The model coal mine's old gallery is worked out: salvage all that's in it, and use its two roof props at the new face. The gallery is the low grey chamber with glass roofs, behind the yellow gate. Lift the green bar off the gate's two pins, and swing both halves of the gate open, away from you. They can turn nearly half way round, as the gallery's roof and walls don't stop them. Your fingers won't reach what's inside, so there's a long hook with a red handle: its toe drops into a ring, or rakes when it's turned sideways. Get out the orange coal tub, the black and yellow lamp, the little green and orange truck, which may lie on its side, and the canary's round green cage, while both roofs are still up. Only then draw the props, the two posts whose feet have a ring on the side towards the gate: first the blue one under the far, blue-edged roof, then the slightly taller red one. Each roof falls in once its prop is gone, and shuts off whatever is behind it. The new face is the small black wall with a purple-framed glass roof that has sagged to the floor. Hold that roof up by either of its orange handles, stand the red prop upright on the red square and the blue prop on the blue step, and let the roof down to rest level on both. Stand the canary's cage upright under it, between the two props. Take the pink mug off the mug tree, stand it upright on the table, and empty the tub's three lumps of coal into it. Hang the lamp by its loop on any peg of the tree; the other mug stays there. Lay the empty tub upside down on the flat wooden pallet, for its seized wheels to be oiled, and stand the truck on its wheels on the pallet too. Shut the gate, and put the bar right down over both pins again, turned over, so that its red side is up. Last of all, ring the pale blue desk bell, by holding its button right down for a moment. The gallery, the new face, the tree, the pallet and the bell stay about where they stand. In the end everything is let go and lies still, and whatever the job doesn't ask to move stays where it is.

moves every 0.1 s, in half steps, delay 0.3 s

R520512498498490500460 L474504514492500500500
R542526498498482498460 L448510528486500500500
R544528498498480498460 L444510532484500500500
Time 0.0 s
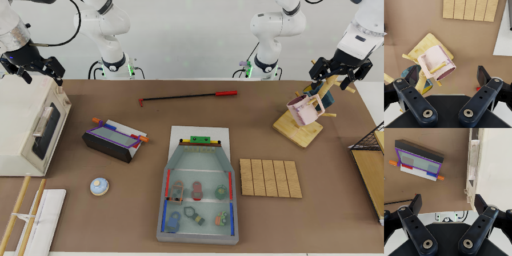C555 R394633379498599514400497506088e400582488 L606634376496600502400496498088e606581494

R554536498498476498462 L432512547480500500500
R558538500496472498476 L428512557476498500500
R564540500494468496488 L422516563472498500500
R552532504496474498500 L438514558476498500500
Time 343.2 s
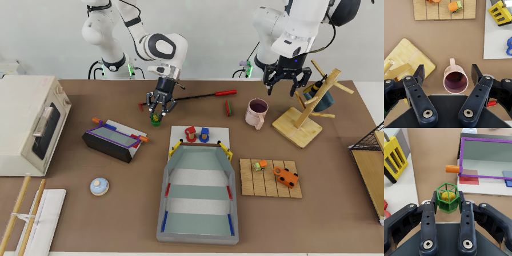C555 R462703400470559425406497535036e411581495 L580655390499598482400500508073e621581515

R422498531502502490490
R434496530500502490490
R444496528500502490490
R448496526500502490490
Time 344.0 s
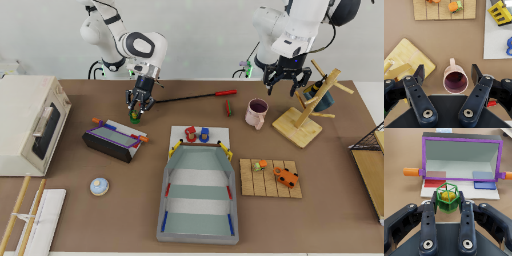C555 R442704404468561427408497538036e394580498 L580655390499598482400500508073e621581515

R472496520500500492490
R472496520500500492490
R474496520498500492490
R480496518500500492490
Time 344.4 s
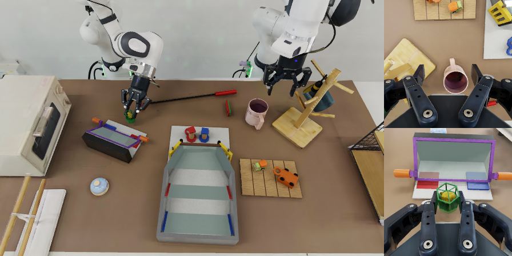C555 R438704405468561428408497539036e391580499 L580655390499598482400500508073e621581515

R484496518500500492490
R490496516500500492490
R490496516500498492490
R492496516500498492490
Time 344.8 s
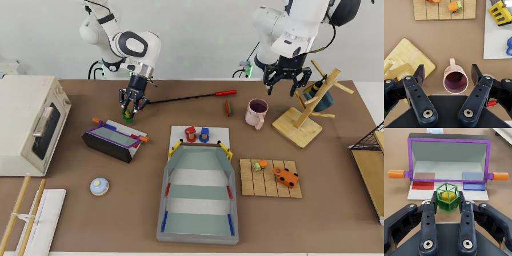C555 R436705405467561428408497539036e389581500 L580655390499598482400500508073e621581515

R492496516500498492490
R492496516500498492490
R492496516500498492490
R492496516500498492490
R492496516500500492490
R492496514500500492490
R494496514500500492490
R496494510498500492490
R496496510498498492490
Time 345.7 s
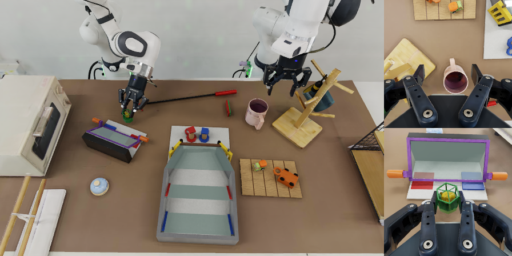C555 R435705406467561428408497539036e388581501 L580655390499598482400500508073e621581515

R496496508498500492490
R496496508500500492490
R498496508500500492490
R498496508500500492490
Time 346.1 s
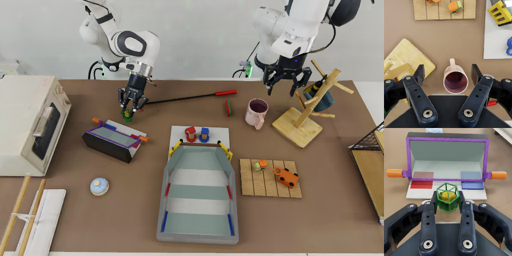C555 R435705406468561427408498539036e387581501 L580655390499598482400500508073e621581515

R498496508500500492490
R498496508500500494490
R498496508500500494490
R500496508500500494490
R500496508500500494490
R498498508
R498498508
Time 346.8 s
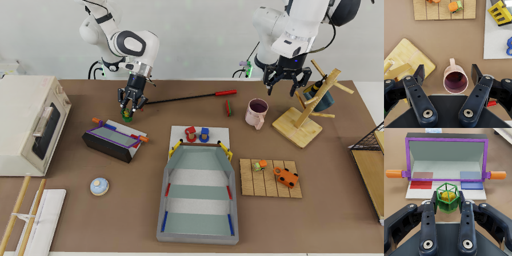C555 R434704406468561428408499539036e386581501 L580655390499598482400500508073e621581515

R498498506
R500498506
R500498506
R500498506 L474504496498512500473
R500498506 L450508492494522502473
R500498506 L422514487490534502473
